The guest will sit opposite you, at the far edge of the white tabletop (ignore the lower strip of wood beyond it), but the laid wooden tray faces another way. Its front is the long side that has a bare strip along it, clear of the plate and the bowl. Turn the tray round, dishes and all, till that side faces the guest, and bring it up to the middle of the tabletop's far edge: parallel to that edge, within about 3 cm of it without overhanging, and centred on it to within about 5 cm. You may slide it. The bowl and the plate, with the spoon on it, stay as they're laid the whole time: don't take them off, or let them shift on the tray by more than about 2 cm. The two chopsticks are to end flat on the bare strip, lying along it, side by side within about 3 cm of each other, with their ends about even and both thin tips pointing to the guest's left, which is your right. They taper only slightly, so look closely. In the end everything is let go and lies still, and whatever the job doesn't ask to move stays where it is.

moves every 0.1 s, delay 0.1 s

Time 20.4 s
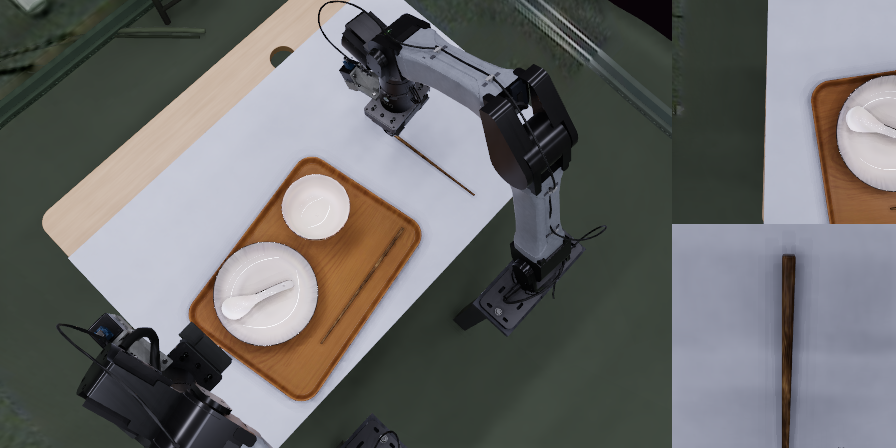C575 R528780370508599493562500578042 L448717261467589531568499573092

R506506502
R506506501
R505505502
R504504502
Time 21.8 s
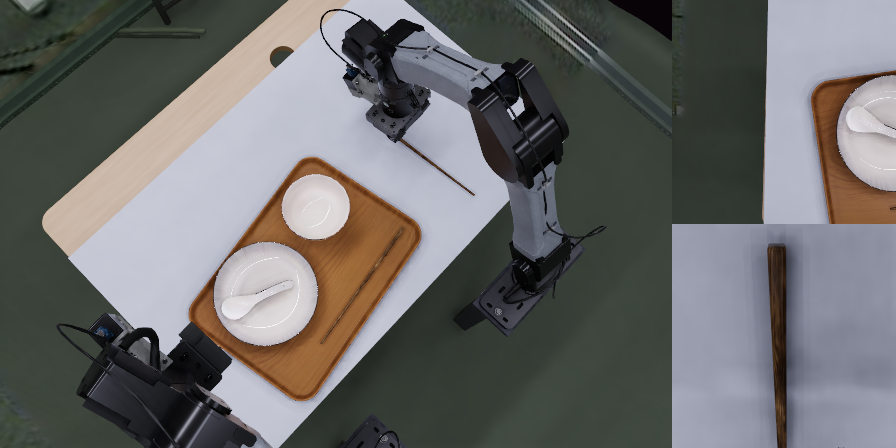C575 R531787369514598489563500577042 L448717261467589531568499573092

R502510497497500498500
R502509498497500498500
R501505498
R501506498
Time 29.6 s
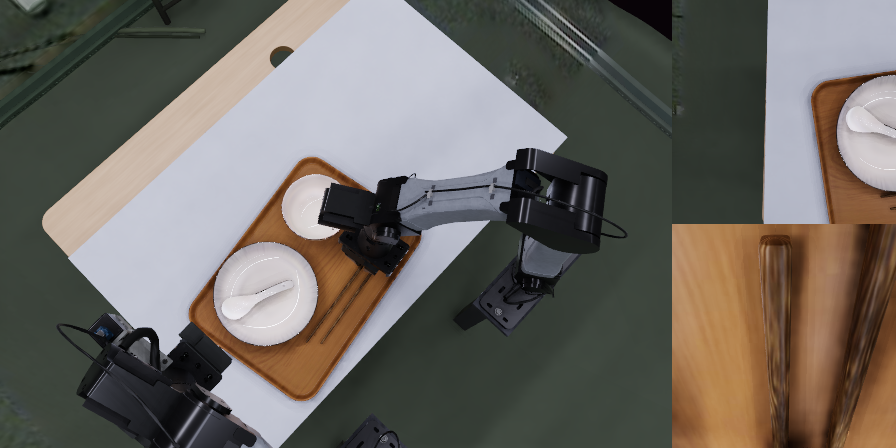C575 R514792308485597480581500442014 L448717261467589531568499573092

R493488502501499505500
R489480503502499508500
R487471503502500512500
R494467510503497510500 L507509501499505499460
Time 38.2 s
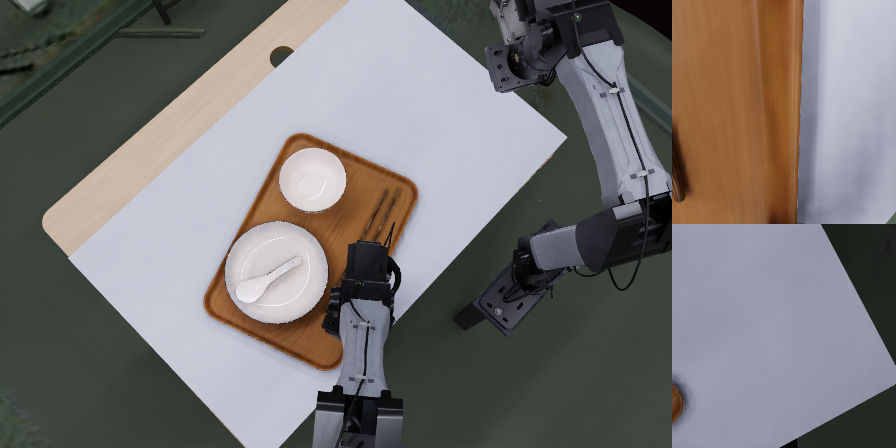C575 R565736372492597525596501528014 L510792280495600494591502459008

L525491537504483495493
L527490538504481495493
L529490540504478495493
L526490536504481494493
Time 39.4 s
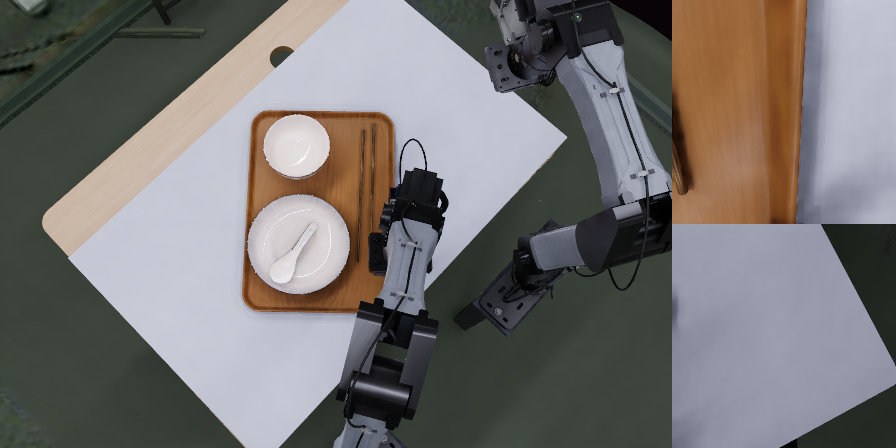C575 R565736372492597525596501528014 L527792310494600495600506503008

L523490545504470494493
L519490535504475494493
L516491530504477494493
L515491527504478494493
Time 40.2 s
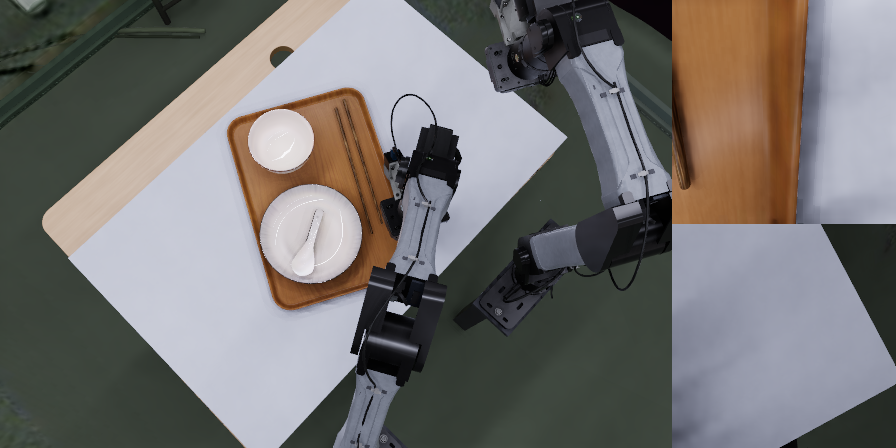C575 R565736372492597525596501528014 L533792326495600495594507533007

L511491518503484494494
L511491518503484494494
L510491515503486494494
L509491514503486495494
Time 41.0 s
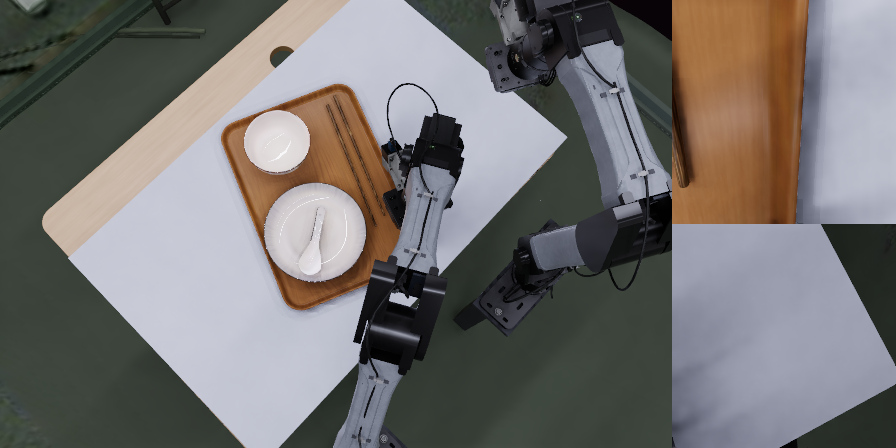C575 R565736372492597525596501528014 L534792331495600496591507541007

L507491510503490495494
L507491509503490495494
L507491509503490495494
L507492508503491495494
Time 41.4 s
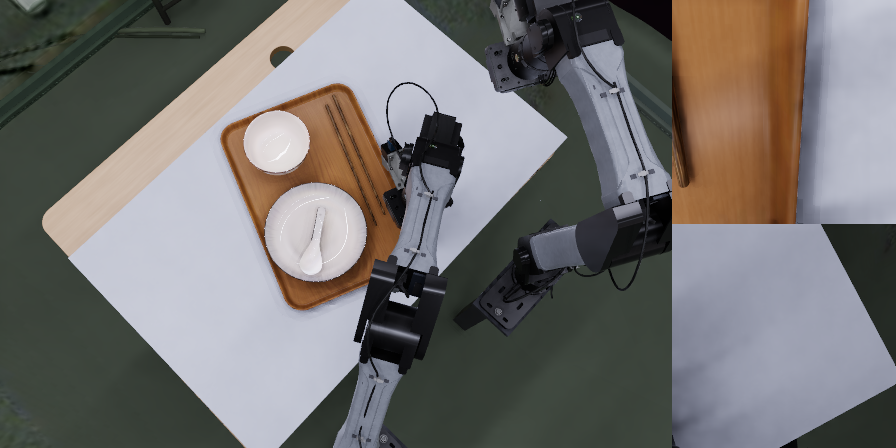C575 R565736372492597525596501528014 L535791331495600496590506543007

L507493506502493495494
L505496503501495496494
L504498501500497497494
L503499499
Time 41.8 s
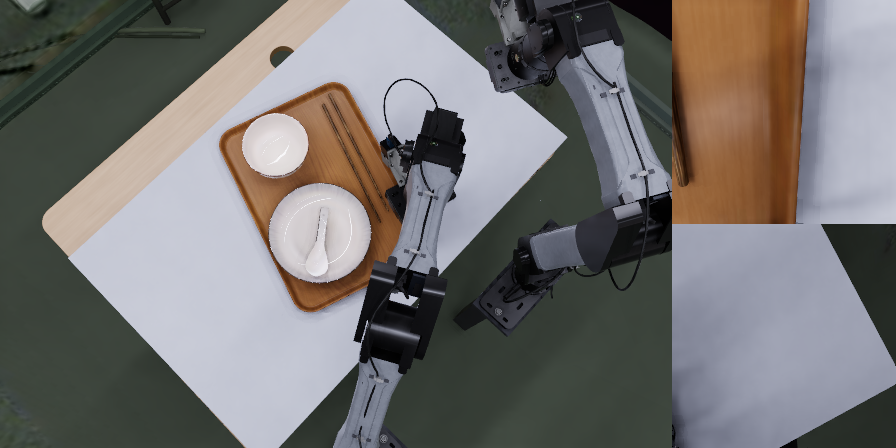C575 R565736372492597525596501528014 L536790333498600498588503548007

L502499499
hold
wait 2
L501503498
L500506498498500500494
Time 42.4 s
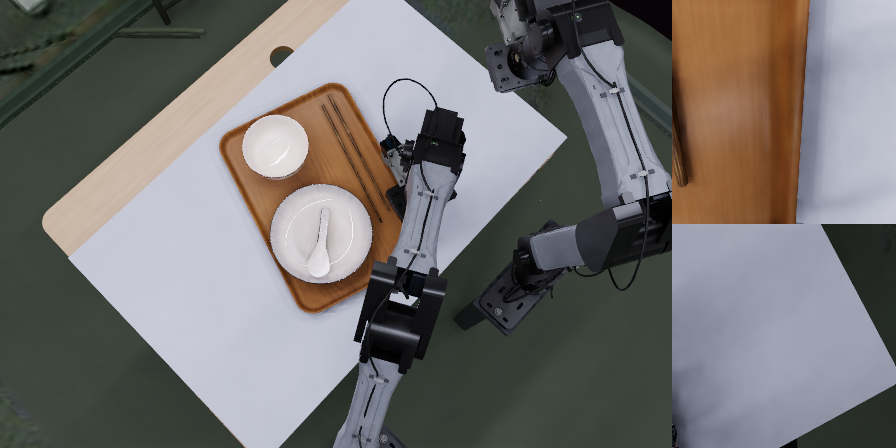C575 R565736372492597525596501528014 L537790333499600498587502549007

L500506497
L500506498
L499505498498500500522
L499505498498500500522
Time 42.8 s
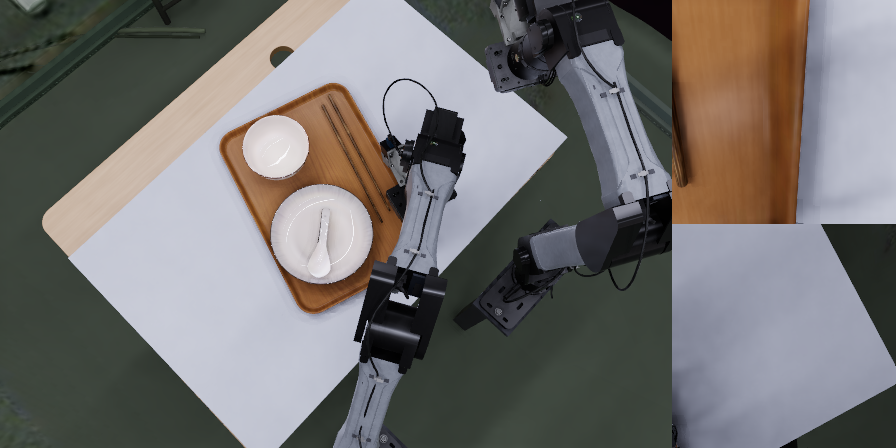C575 R565736372492597525596501528014 L537790333500600498587501550010

L497505498499502502515
L491507498499505506500
L489507498499506507500
L490507498500506506500
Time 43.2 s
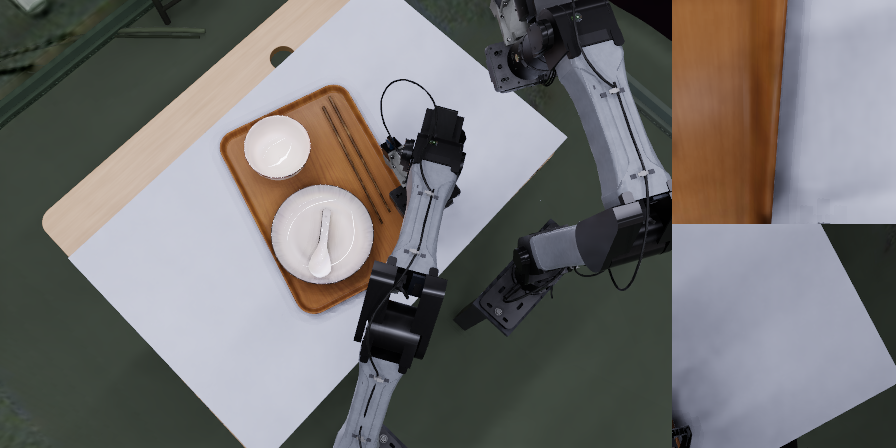C575 R565736372492597525596501528014 L540789333505600497585497553028

L491503499500505506500
L492498498499503505500
L495492498499502503500
L497485501
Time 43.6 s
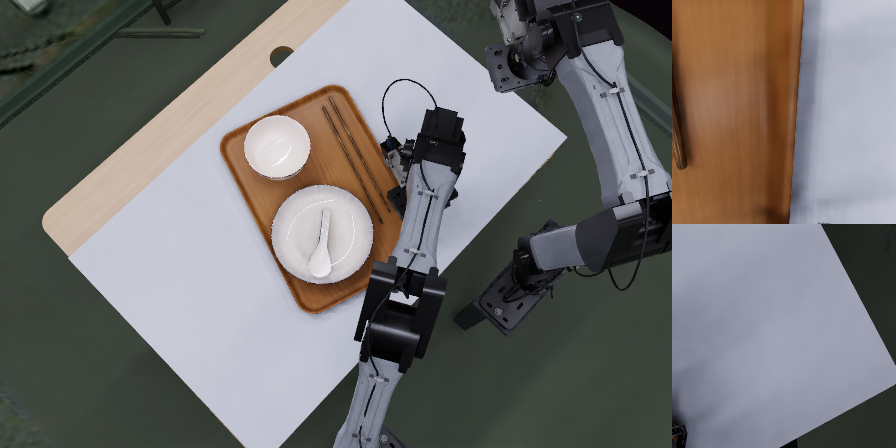C575 R565736372492597525596501528014 L538789332501600496587501550028

L499478504
L499474505
R489504496501499500524 L492473497504500501500
R479507492501499500524 L484475489506500502500
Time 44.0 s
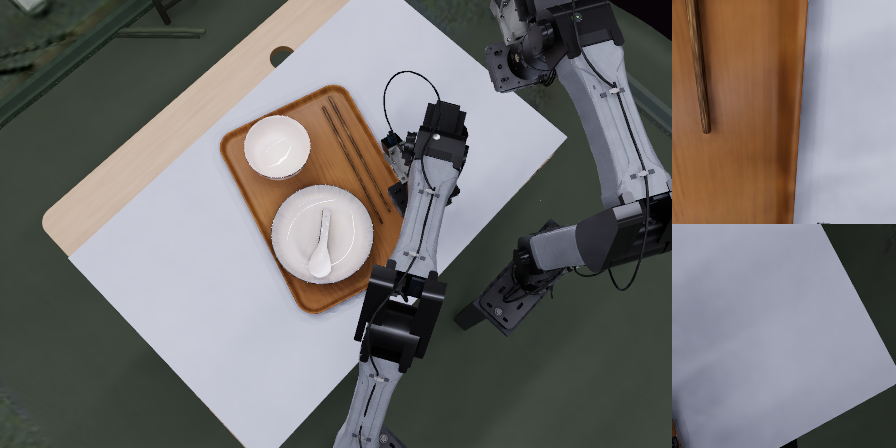C575 R565736372492597525596501528020 L537784332501600495587502550028

R459515484501498500512 L469463471508500504500
R447524478499498499500 L458446464513500505500
R440529474498499498500 L451436459516499506500
R440530474498502498500 L449438457516499507500
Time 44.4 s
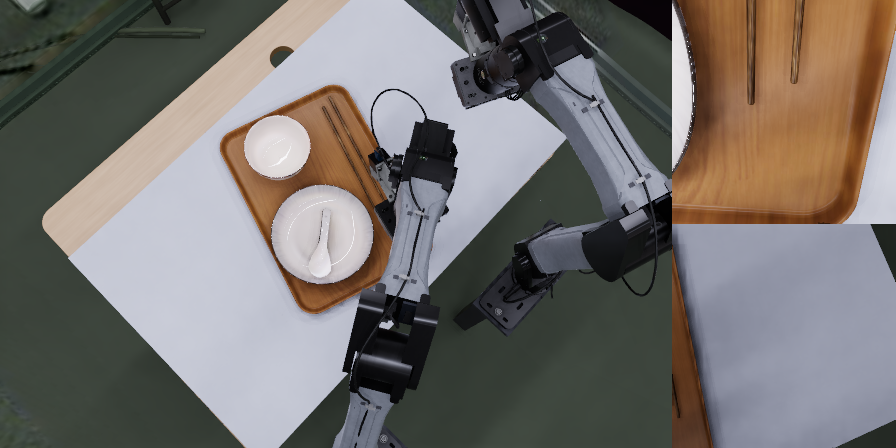C575 R550738366487595527594503535037 L529776322497600500587502550028

R441533476498503497500 L448445454514500508500
R441537477498504496500 L448451453513500508500
R441538476499504495500 L448452453513501508500
R441537476499503495500 L449452452512501508500
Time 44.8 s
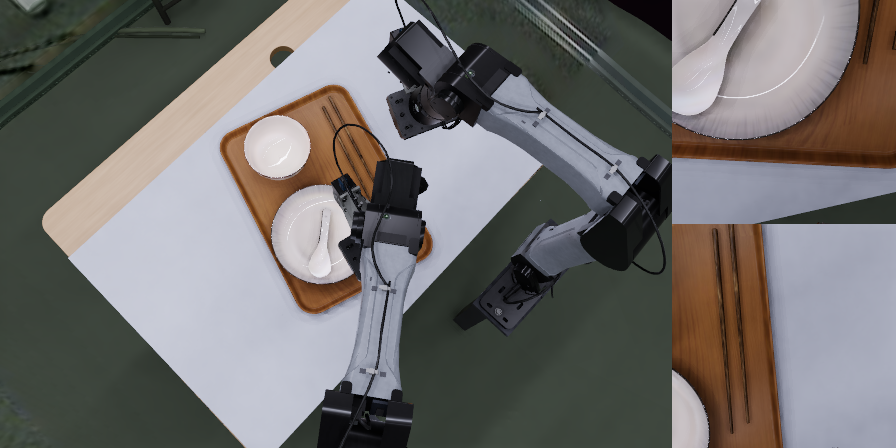C575 R527744357484595526592505540037 L514758306492599514586500551028

R440534477500503495500 L450453450511501508500
R436529480502502497500 L451455449511501509500
R432524481504501499500 L452457449511502509500
R432524480504501500500 L452457448510502509500
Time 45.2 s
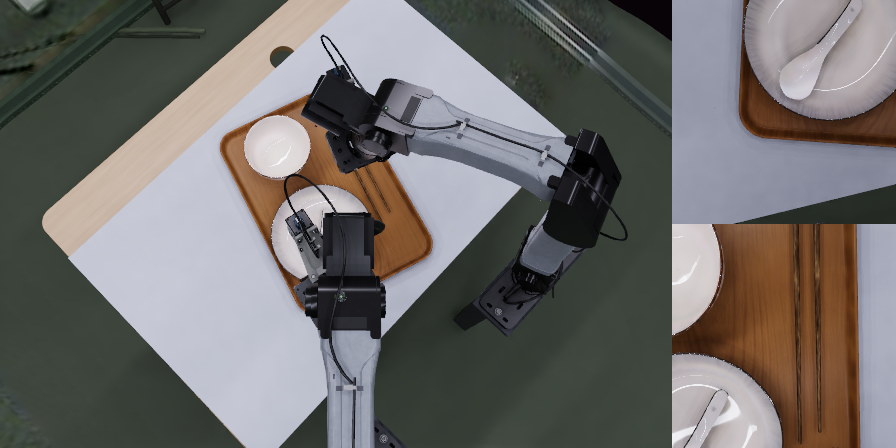C575 R506754347487596524591502542037 L498742291485595527584498553028

R433526479504501499500 L454459449509503509500
R433527479503500499500 L457460451509505508500
R433529478503500499500 L470465463509507506500
R435531478503499498500 L481468475509509505500
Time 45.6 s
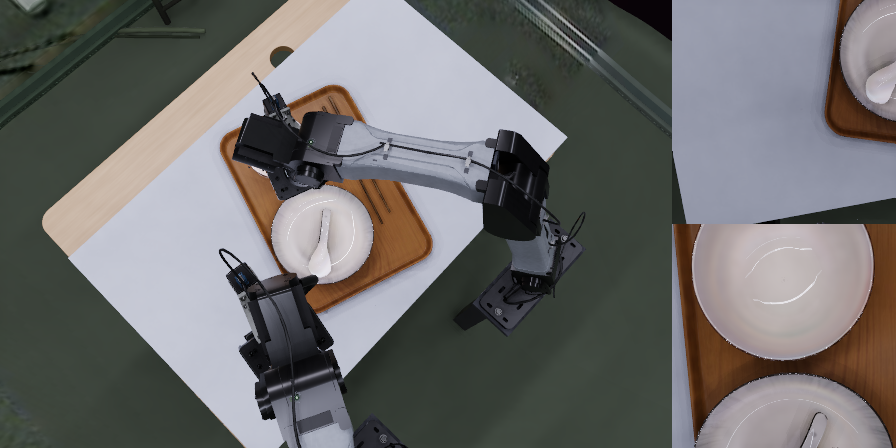C575 R482760339484595525590504544037 L480730273475591533581501558028

R445542479503499494500 L495479488506509503500
R452552482502499491500 L502487496504508502500
R472554489501500489500 L506492500504506501500
R486550495501500489500 L505492499504504500500
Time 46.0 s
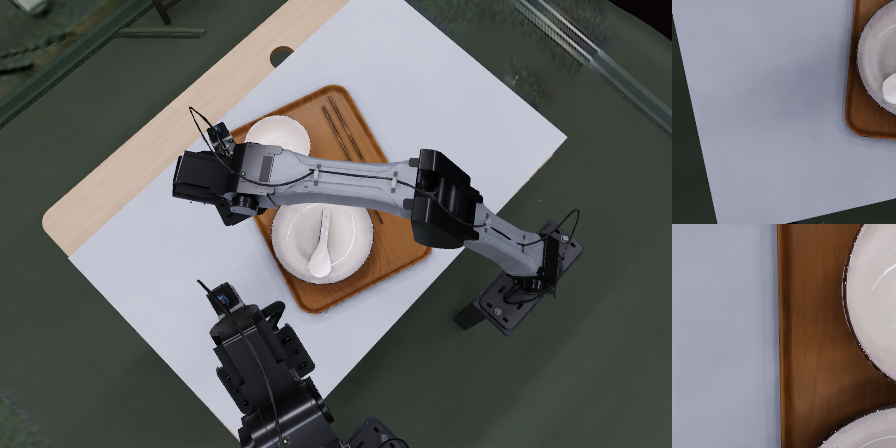C575 R463770332487596524589501546037 L476725269474589537584502554028

R496532499502500492500 L504492499504502500500
R497518499502500496500 L504492499504502500500
R499512499503500497500 L504493499504501500500
R501512499503499497500 L502495499
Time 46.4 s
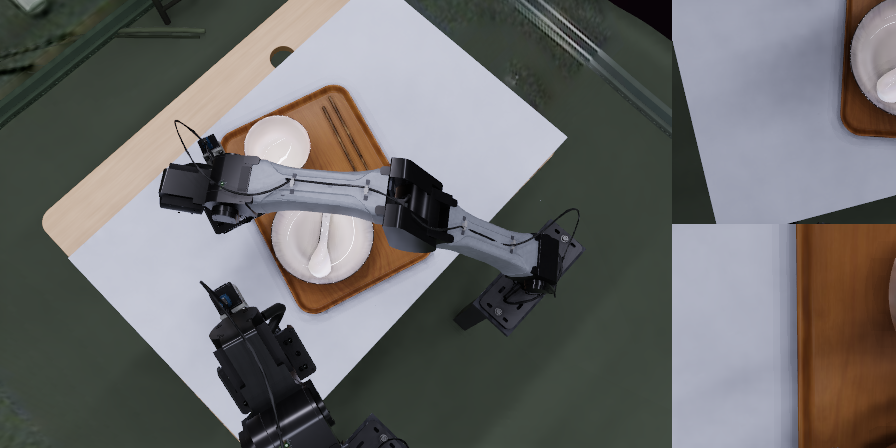C575 R461777331492597524589496546037 L477724269475588540585501552028

R502514499503499496500 L501497500
R503514498502499496500
R503514498502499496500
R503512498501499496500
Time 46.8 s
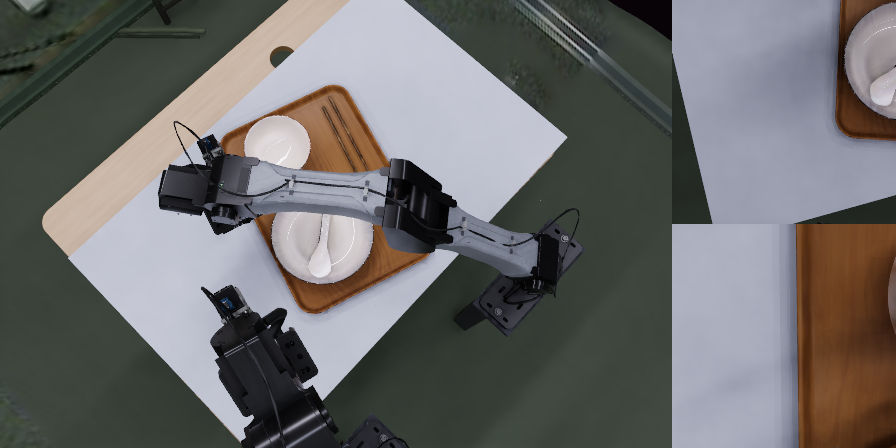C575 R461778331492597525589495546037 L477723269475587542586500552028

R502509499
R501504500
hold
hold
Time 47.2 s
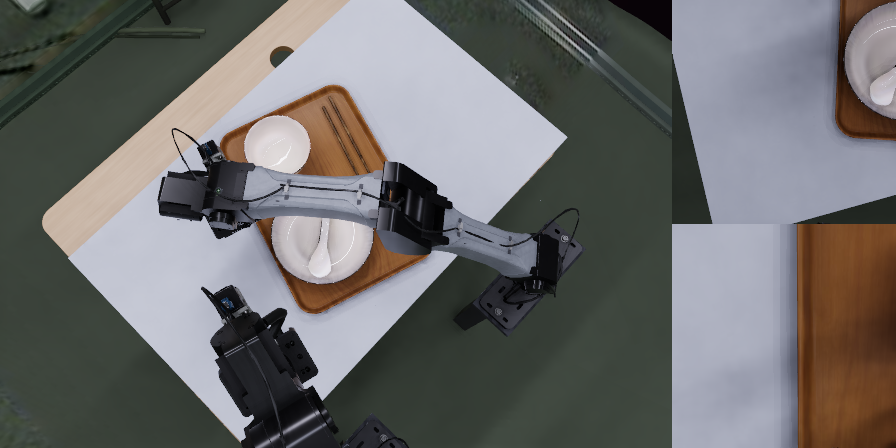C575 R461781331495597526588492546037 L477723269475587542586500552028

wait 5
R499498500
R499498500
hold
hold
R500508502
R500516504500500499500
R503521504
R506525505499500496500
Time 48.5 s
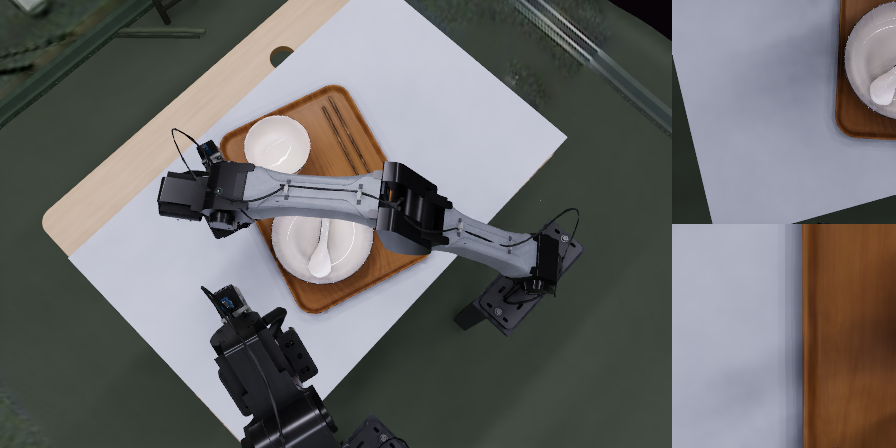C575 R460781331494596526588494546037 L477723269475588541586500552028

R508528504499500494500
R509528504499500494500
R508526504499500495500
R507521504499500496500
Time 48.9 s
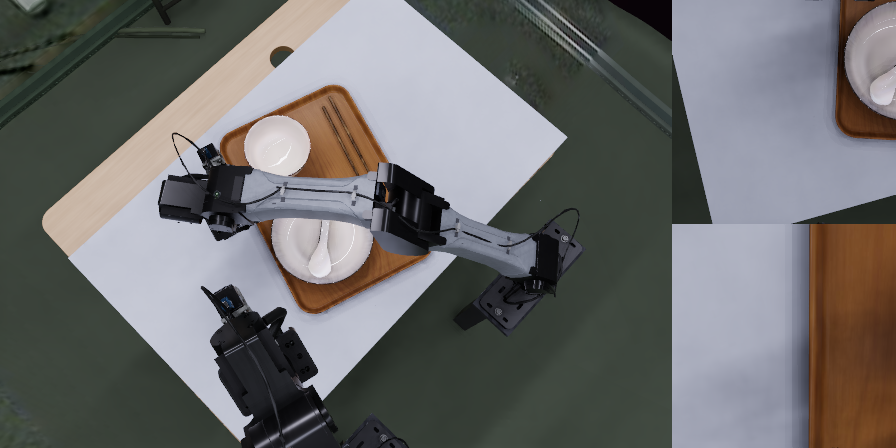C575 R460786331495596526588492546037 L477723269475588541586500552028

R507520505499500496500
R508522505499500496500
R508521506499500496500
R509521506499500495500
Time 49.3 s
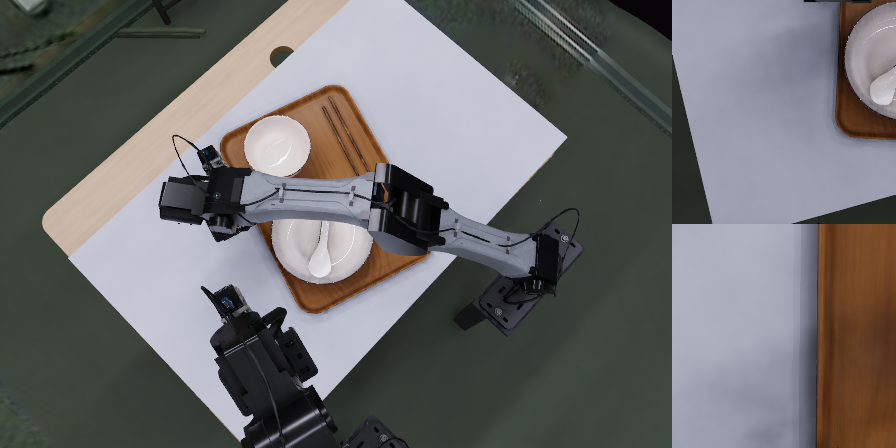C575 R460787331495596526588493546037 L477723269475588541586500552028

R508519506499500496500
R507518506499500496500
R508516505499500496500
R508515505499500496500
